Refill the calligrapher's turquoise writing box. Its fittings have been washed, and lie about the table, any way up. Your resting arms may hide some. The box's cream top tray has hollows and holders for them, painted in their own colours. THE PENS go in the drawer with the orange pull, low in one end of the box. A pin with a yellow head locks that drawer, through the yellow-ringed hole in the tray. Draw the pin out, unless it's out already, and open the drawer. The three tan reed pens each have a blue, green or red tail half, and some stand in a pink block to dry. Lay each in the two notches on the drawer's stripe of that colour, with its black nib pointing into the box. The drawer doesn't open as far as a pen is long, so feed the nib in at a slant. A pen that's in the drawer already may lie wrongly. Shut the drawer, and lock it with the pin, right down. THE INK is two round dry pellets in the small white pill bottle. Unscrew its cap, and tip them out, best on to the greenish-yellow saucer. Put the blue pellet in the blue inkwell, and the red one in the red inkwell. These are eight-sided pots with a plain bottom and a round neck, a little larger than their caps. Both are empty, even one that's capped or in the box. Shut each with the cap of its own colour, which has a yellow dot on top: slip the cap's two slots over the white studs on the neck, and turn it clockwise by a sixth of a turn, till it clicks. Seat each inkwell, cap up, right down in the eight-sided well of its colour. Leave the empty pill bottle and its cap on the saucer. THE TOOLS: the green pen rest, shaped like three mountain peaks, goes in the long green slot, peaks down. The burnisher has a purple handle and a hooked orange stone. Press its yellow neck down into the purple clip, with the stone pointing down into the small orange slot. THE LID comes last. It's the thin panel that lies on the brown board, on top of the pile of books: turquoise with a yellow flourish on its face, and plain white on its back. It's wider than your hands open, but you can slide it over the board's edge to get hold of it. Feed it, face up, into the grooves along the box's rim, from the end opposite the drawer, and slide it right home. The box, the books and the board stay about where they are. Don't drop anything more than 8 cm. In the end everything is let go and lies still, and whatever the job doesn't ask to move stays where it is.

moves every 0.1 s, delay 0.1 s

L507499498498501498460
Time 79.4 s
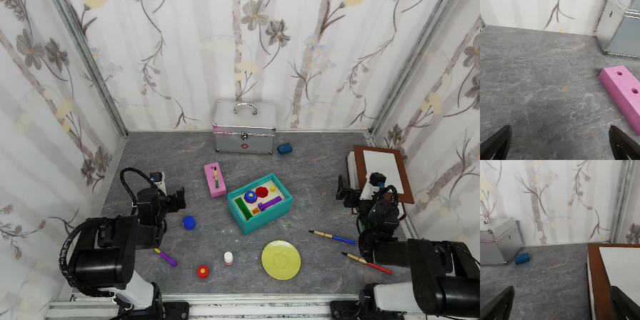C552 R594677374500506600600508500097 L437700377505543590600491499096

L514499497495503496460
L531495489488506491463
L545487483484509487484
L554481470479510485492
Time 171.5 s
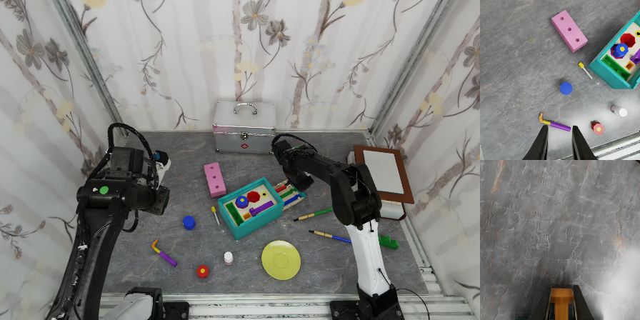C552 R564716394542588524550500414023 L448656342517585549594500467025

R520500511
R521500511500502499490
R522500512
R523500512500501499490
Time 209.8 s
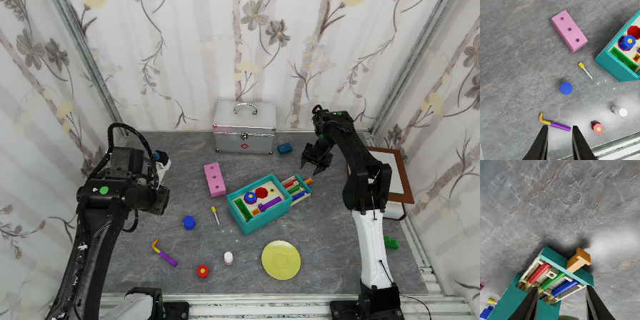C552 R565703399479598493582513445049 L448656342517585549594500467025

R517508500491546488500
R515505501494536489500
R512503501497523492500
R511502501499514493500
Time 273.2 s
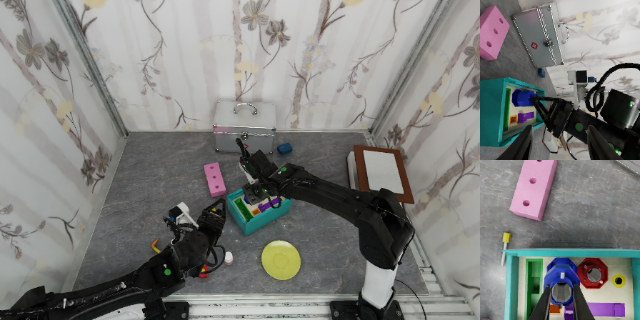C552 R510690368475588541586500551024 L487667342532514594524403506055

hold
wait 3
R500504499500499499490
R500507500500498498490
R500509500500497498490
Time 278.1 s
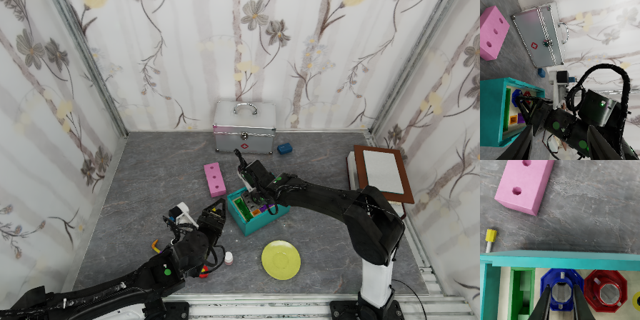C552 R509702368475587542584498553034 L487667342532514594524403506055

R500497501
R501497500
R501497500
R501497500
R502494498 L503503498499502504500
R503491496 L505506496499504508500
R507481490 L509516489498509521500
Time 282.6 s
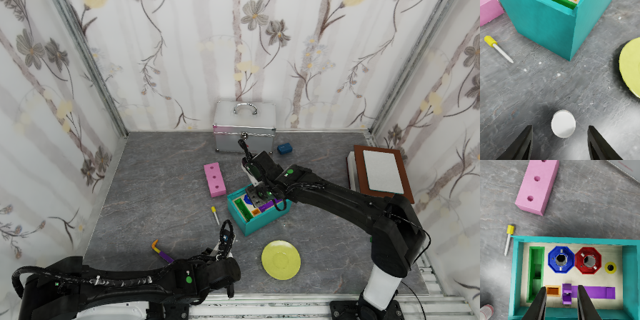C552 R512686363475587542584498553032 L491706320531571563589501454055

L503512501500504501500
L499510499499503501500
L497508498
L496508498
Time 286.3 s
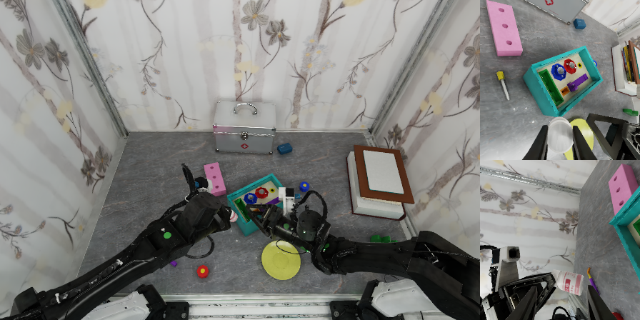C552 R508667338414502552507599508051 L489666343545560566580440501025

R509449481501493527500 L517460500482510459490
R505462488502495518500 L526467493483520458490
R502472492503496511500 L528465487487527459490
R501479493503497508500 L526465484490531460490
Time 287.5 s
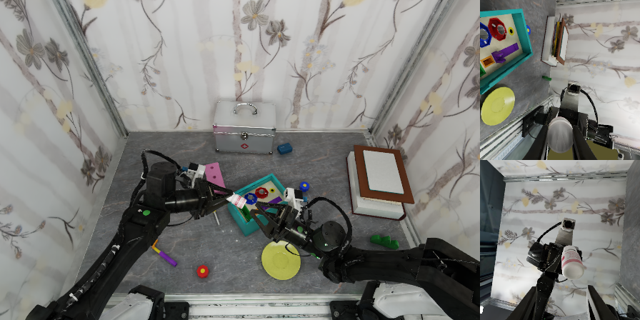C552 R510653333414479546481598509051 L494654342591530530529404508025

R500503501 L502492498502502498490
R500503501 L502494499
R500503501 L501496500
R500503501 L500497500
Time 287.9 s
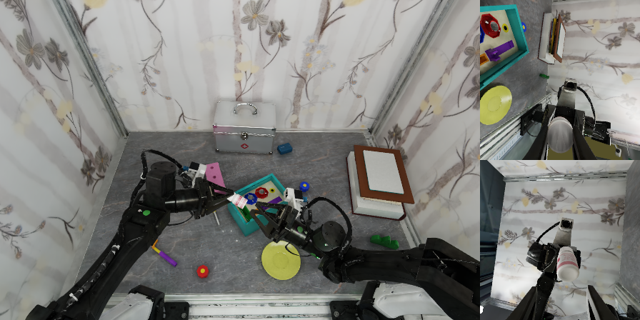C552 R510653333414479546482598509051 L495652341592528529527404507025

R500502501 L500497500
R500502501 L500498500
R500502501 L500498500
R500502501 L500498500
R500502501 L500498500
R500502501 L500498500
L500498500
L500498500
L500498501
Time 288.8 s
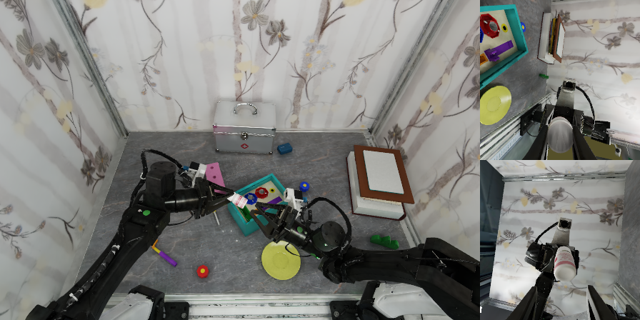C552 R510654333414480546482598509051 L495652341592527529527404506025

hold
hold
hold
R490499507500499501500
R479497514501498502500
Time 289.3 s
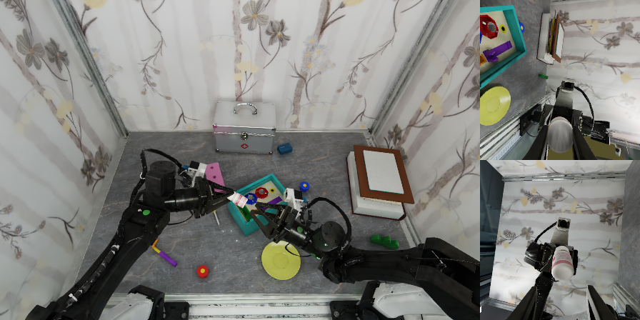C552 R510655333413481546483598509051 L495652341592527529527404506025

R474493515502498502500
R475480512503498505500
R485474507504499507500
R490476505504499506500 L500502499
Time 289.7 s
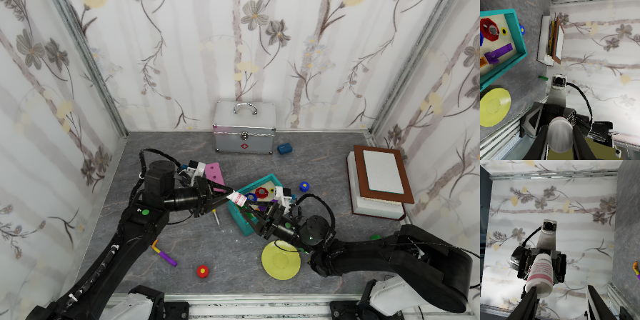C552 R503658338413484546486599507051 L494651343591527532527404506025

R493477503504499506500 L502503496
R493477501504499506500 L503503494498503500490
R494477501504499506500 L503503494498503499490
R494477501504499506500 L503503494498503499490
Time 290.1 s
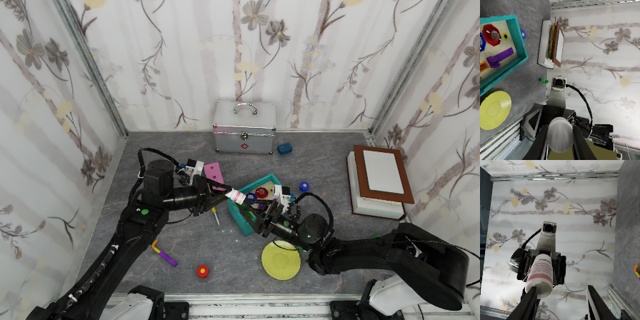C552 R502658338413484546486599507051 L493651343590527533527404505025

R494477501504499506500 L503503494498503500490
R494477501504499506500 L503503494498503500490
R494478500504499506500 L503504494498503500490
R494478500504499505500 L503504494498503500490
R494478500504499505500 L503504494498503500490
R494479500504499505500 L503504494497503500490
R494479500503499505500 L503505494497503500490
R494479500503499505500 L503505494497504500490
R495479500503499505500 L503505494497504500490
R495479500503499505500 L503505494497504500490
R495480500503499505500 L504505494497504500490
R495480500503499505500 L504505494497504500490
R495480500503499505500 L503505494497504500490
R495480500503499505500 L503505494497504500490
R494480500503499505500 L503505494497504500490
R500500500500500500500 L504506494497504500490
L504505494497504500490
L503505494497504500490
L503505494497504500490
L503505494497504500490
L504505494497504500490
L504505494497504500490
L503505494497504500490
L503505494497504500490
L503505494497504500490
L504505494497504500490
L504505494497504500490
L503505494497504500490
L503505494497504500490
L504505494497504500490
L504505494497504500490
L503505494497504500490
L503505494497504500490
L504505494497504500490
L503505494497504500490
L503505494497504500490
L504505494497504500490
R507501496 L504505494497504500490
R513503493 L503505494497504500490
R514503493 L503505494497504500490
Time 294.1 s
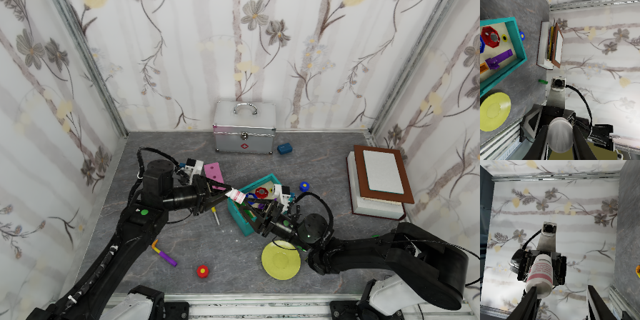C552 R503659338413484546486599507051 L494651343591527532527404505025

R515501493 L501504497
R515499493 L498503502
R516500493 L497502505
R514499495 L497502507501496501490
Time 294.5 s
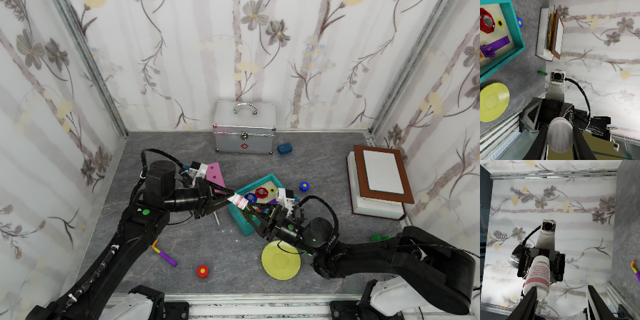C552 R506660335412485545486599507051 L495651340593527526526404506025

R513499496 L497502507501496501490
R512499496 L497501507501496501490
R513499494 L497501506501496501490
R513499494 L498501505501497500490
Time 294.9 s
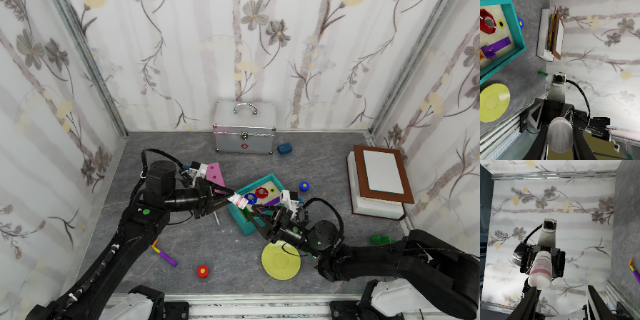C552 R509660334412485545486599507051 L495651341592527527527404506025

R512499495 L499500503
R510500497 L499499502
R507500498 L500497501
R506499498 L500497500
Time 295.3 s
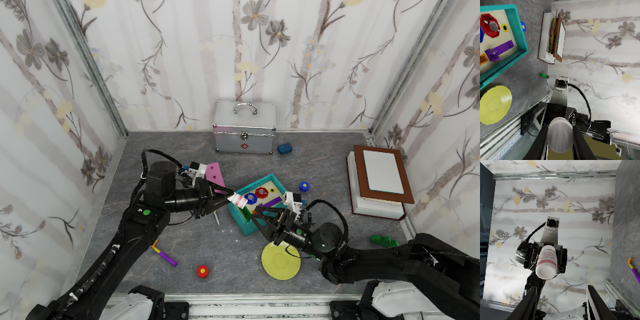C552 R510660333412484545486599507051 L495652341592528529527404506025

R506499499 L500497500
R506499499
R505499499
R504499499
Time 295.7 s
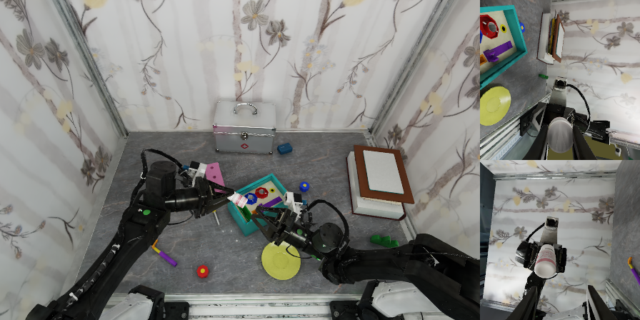C552 R511660333412484546486599508051 L495652342592527529527404506025

R503498499
hold
hold
hold
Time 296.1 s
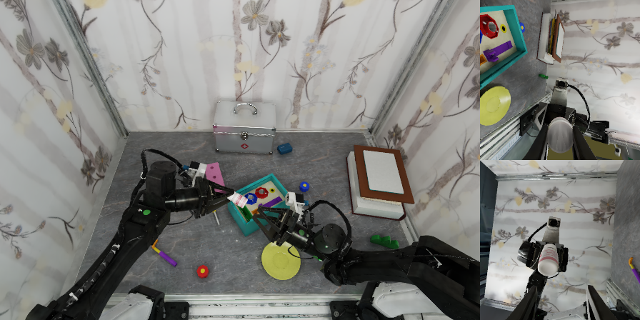C552 R512659333413483546485599508051 L495652342592527529527404506025

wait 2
R494491503502500501500
R489481505504500502500
R480479510504500502500
R472481514503500501500
R471492516
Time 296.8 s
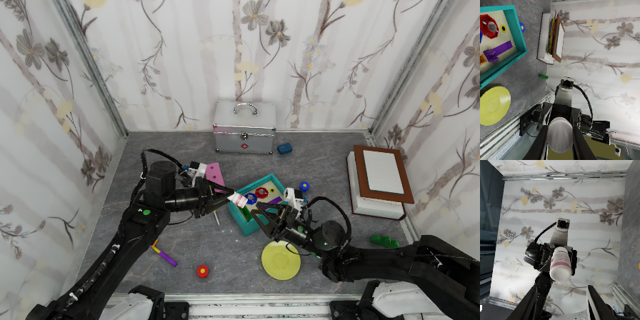C552 R507652336413478545481597511051 L495652342592527529527404506025

R473500514
R480502509500501497500
R485502507
R490502504
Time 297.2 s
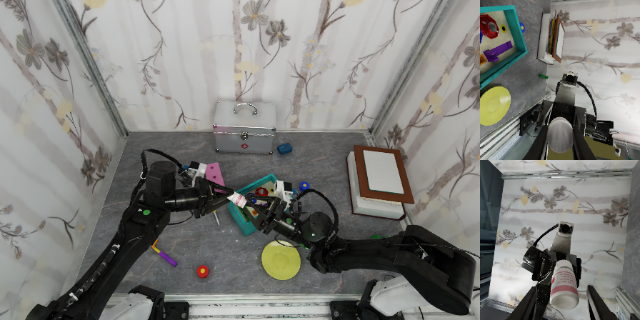C552 R503652338413478544481598511051 L495652342592527529527404506025

R492502504
R493502503
R493501503
R493502503
R493502503
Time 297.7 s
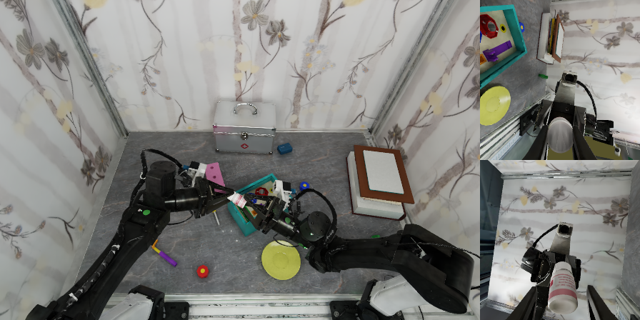C552 R502652338413479545482598511051 L495652341592527529527404506025

R494502502
R497502501
hold
hold
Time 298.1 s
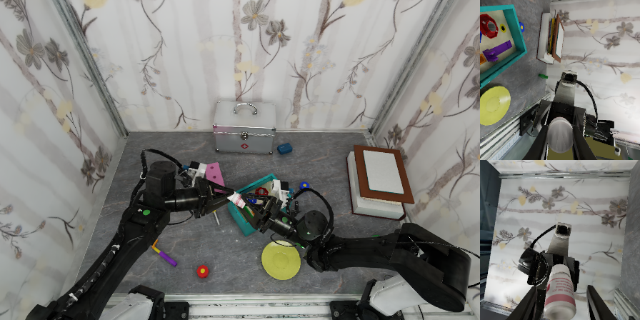C552 R501653339413480545483598511051 L495652341592527529527404506025

hold
R500499500500500500460
R500499500500500501460
R500499500500500501466
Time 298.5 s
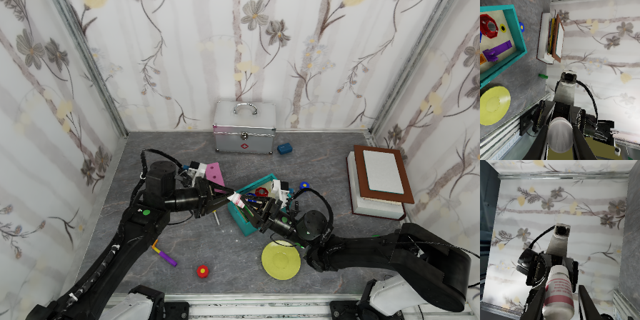C552 R501653339413480546483598512028 L495652341592527529527404506025

R500501500499500500472
R500500500500500500472
R500501499500500500472
hold
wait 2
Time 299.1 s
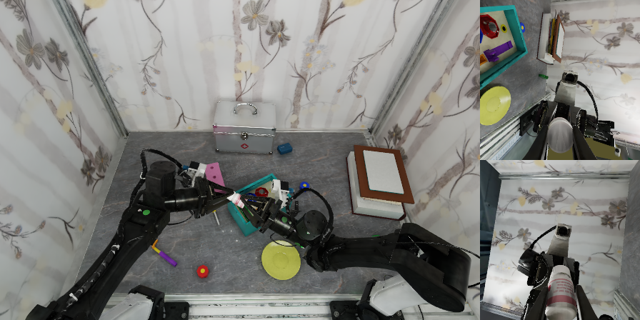C552 R501653339413480546483598512028 L495652341592527529527404506025

hold
R500500500512503493490
R500501500525506486490
R501501499537509480490
R501501499543510476490
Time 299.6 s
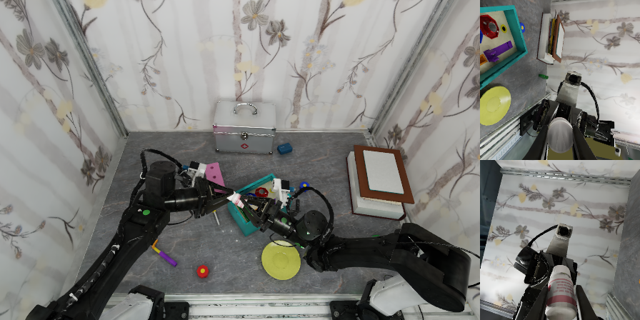C552 R501652339414480546495594532028 L495652341592527529527404506025

R501502499546511474490
R501502499547512474490
R502503499547512473490
R503504499547512473490
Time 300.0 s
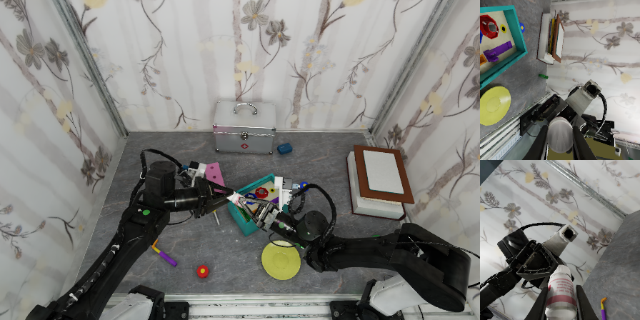C552 R501652338414479546517574565028 L495652341592527529527404506025

R503504498547512473490
R504505498547512473490
R505505498547512473490
R506506498546512473490
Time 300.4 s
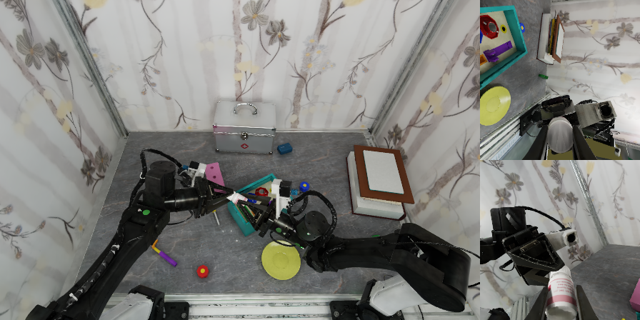C552 R500652338414479546538532587028 L495652342592527529527404506025

R507506498546513473490
R507507498546513473490
R508507498546513473490
R509507498546513473490
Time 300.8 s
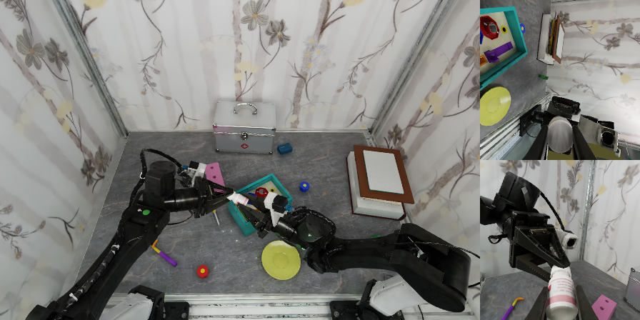C552 R501652337414479546549481585028 L494652342592527529527404506025

R509507498546513472490
R510507498546513472490
R508506499533510479490
R507506499519507487490
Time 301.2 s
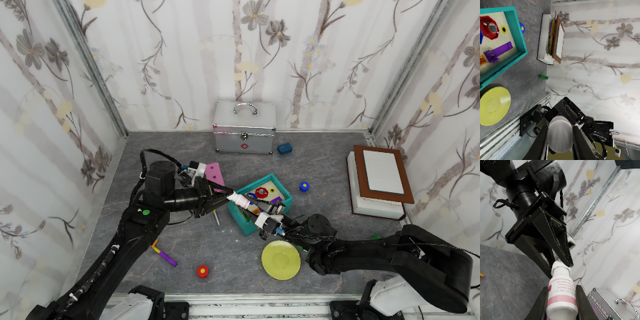C552 R502653336414479546548437561028 L495652342592527529527404506025

R505505500509504493490
R506504501504502496490
R506503502501502498490
R506503501
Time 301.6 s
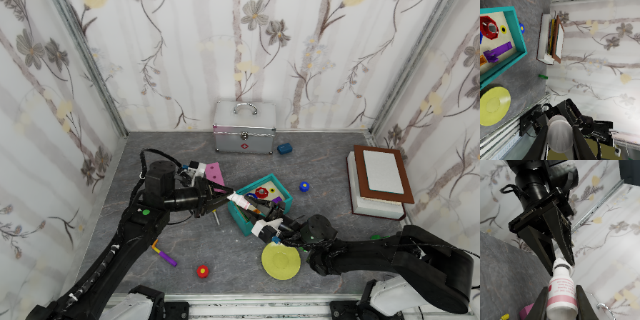C552 R502654336414479546546429554028 L495652342592527529526404506025

R504503500
R503502501
R502498501 L499502501
R502497501 L499502501
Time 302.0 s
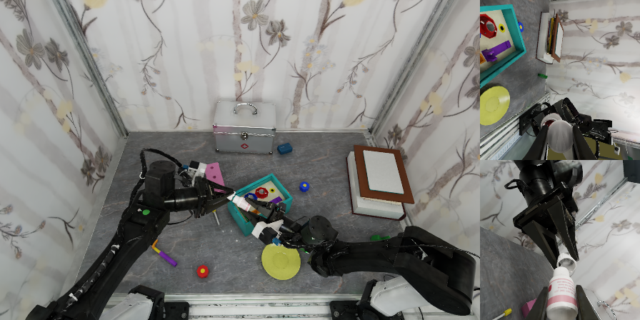C552 R503655335413482546544429555028 L495651341592527529526404506025

R502497501 L500502501
R501497501
R500498500 L499502501
L499502501
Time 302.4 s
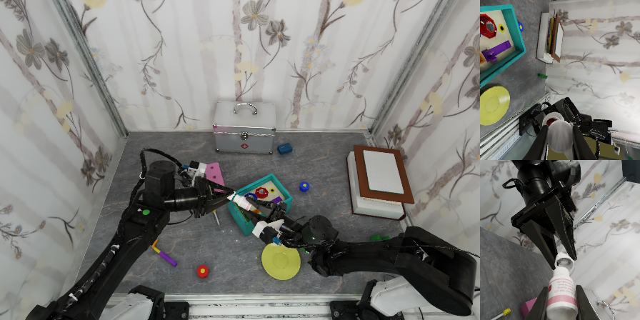C552 R503655336414481547545429554028 L495651341592527529526404506025

L499502501
hold
hold
R500498500
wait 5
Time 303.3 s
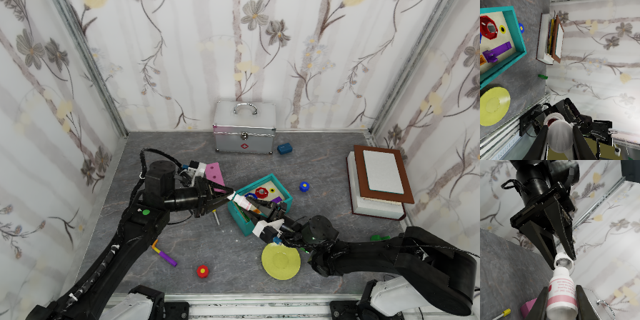C552 R503655336414481547545429554028 L495651342592527529526404506025

hold
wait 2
R498505501498497496490 L496500502
R497511503497494493490 L492500504
R498524505489487485490 L483497508
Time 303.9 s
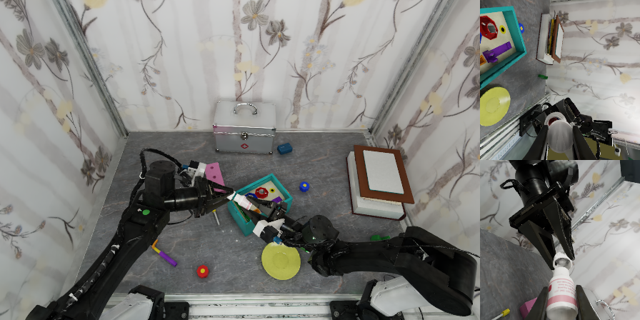C552 R504655337413482547544429555028 L494651342591527530526404506025

R498536505482480479490 L476494512
R506541497472473476490 L479493510
R513547487463468476490 L486493506499504500490
R524551475456468478490 L495497498499506500490
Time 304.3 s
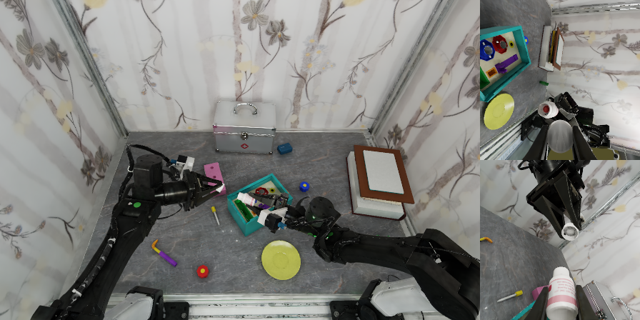C552 R508662342406505534523434572028 L486650347590527534527404506025

R532553467452469481490 L499499496499505500490
R540562463455476485490 L500499497499504500490
R545567463459483488490 L501499498499503499490
R549574459464489491490 L501498499499503499490
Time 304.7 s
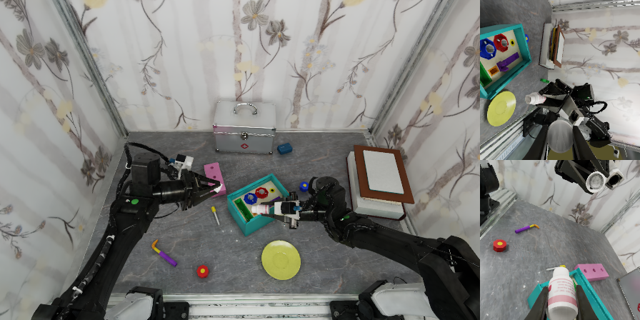C552 R521676340405528512501464593028 L486650346591528531527404506025

R552581455466493492490 L501498500
R550575448468496497490 L500498500
R546562444470498501490
R532538449477497505490
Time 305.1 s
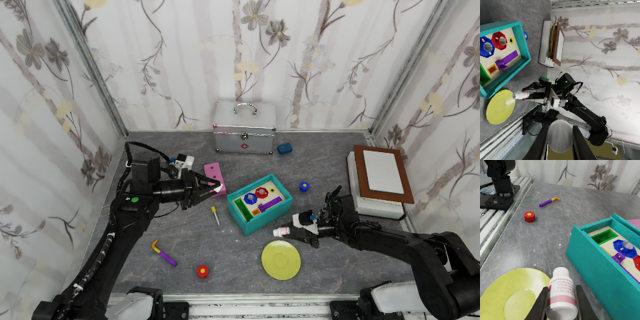C552 R539700330408538505503494600028 L486649346592527529526404506025

R519521458482497507490
R506506469489495507490
R501501476491495506490
R498499481493496505490
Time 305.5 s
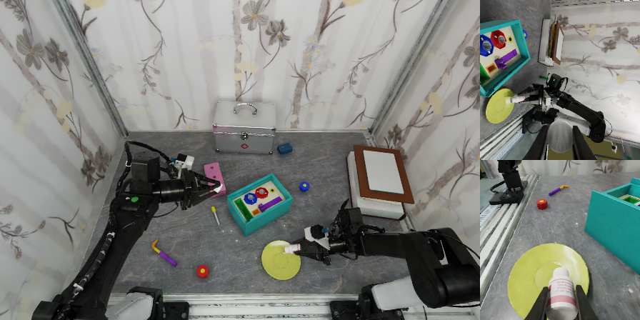C552 R544705323407537501503503600028 L486649346592527529526404506025

R498499484492497505490
R498499485492497505490
R498498486493497505490
R499499488493498504490
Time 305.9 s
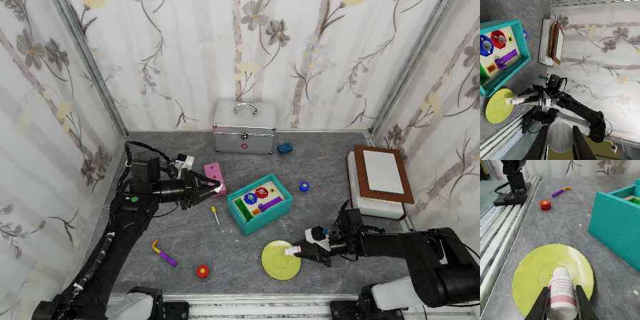C552 R543705322406535500501505600028 L486649346592527529526404506025

R499499490495498502490
R500500494496499501490
R500500497
hold
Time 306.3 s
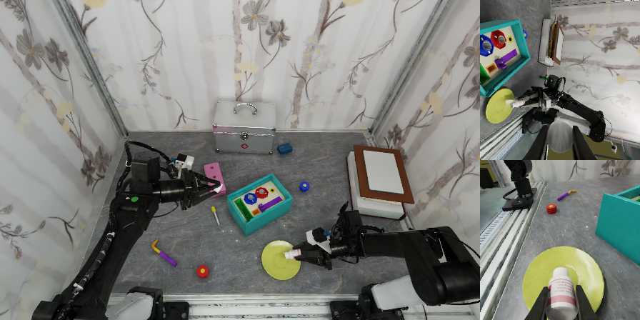C552 R543704320405532496500510600028 L486649346592527529526404506025

hold
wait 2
R500506501502501495490
R500511500502501490490
R501516500502502486490
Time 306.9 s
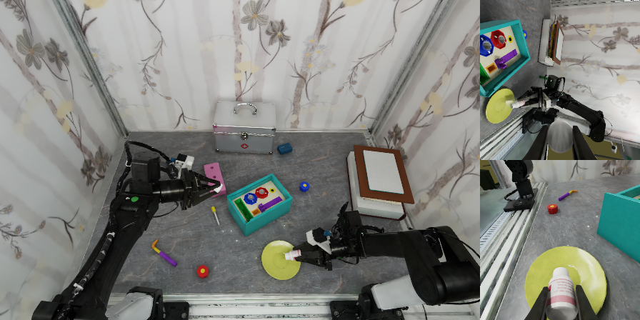C552 R543705319406534496500511599028 L486649346592527529526404506025

R502518500502502483490
R501514502502502480490
R500510505502503478490
R499506506502503477490
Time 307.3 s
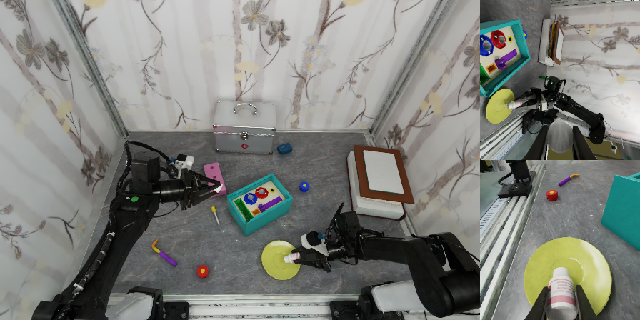C552 R542708317413549495499508600028 L486649346592527529526404506025

R500505509502504476490
R501505510501505475490
R502504509501505474490
R501502508501505474490
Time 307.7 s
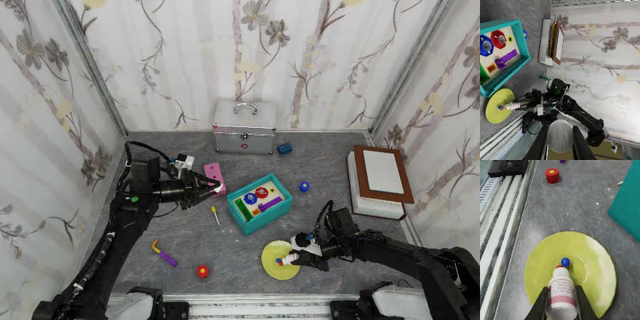C552 R540708317423564495499507600028 L486649346592527529526404506025

R501500507501505474490
R504494507501506481490
R508487509502507487490
R510481509502506492490
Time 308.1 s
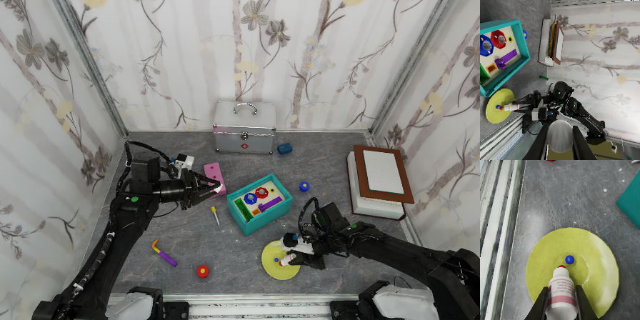C552 R539707317436576494501508600028 L486649346592527529526404506025

R508477508503505494490
R505475508503504496490
R505476507503503497490
R504483507503503497490
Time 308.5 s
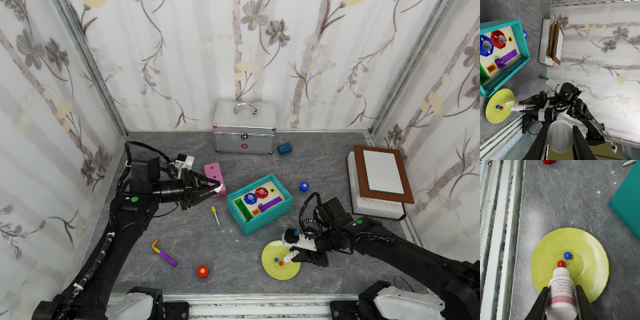C552 R540700317437578495502508600028 L486649346592527529526404506025

R504490507503503497490
R504495507503503497490
R503495508504502498490
R502494510505502499490
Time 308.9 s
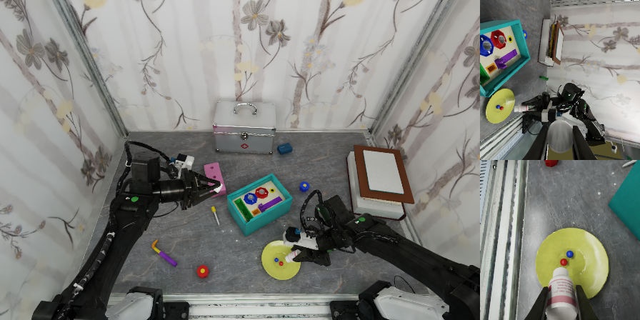C552 R541699317438579494503509600028 L486649346592527529526404506025

R501494510505502499490
R500496507504502499490
R500498504
R499500502
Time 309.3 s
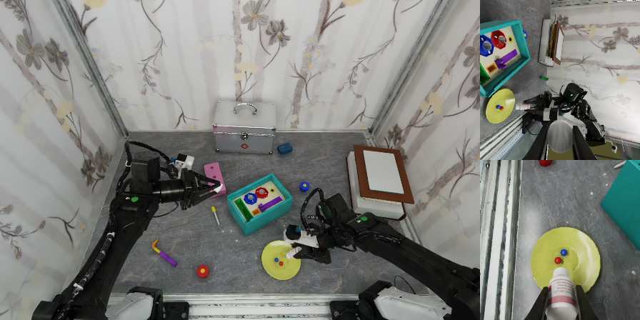C552 R542697319439580499505505600028 L486649346592527529526404506025

R499500502
hold
hold
hold
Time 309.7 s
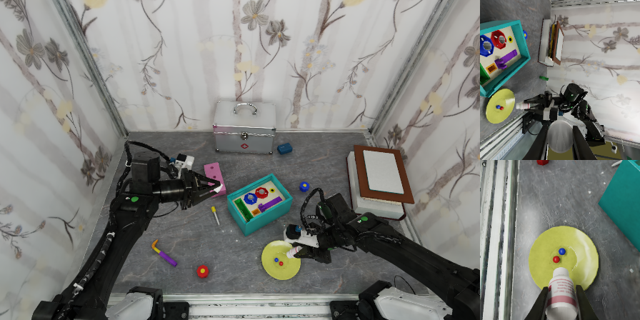C552 R542697319440580500506505600028 L486649346592527529526404506025

hold
hold
hold
hold
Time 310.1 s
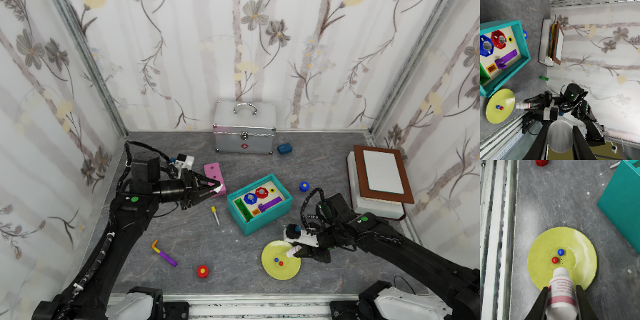C552 R542697320439579500506504600028 L486649346592527529526404506025

hold
R502496505499503500490 L507500499503503501490
R505491511499507499490 L513500498506506502490
R515476525498519496490 L532501494516515504490
R526465536497529493490 L548501488526524506490
R541454542496540491490 L565502479536532506490
R552449540495547491490 L572502474543536504490
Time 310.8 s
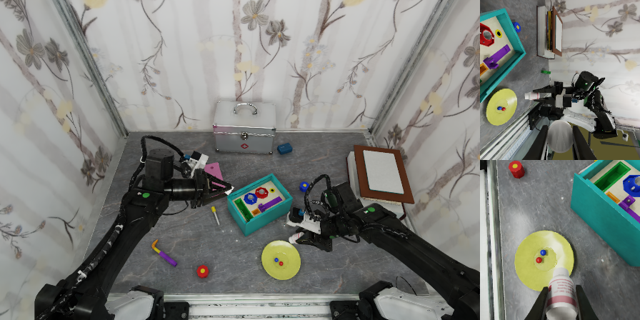C552 R548683334444581520535502594028 L502651342595528510530407480025

R562447529493551491490 L574505467547537501490
R568446519492554492490 L573507463550536498490
R567450507492551494490 L564518468552532498490
R565456497493549495490 L556527474554528498490
